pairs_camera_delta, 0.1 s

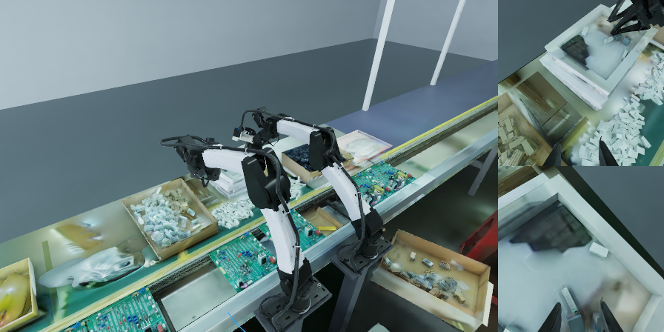R -17 -57 1324, -59 49 64, 12 -73 67, 33. L -141 25 1094, 12 14 98, 99 9 -14, 33. Camera 824, 0 -83 -56

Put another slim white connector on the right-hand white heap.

R: position x=-12 y=+2 z=-3 rotation rx=+0.9 ry=-2.0 rz=-0.8 grip=-1 | L: position x=+0 y=+0 z=+0 grip=-1
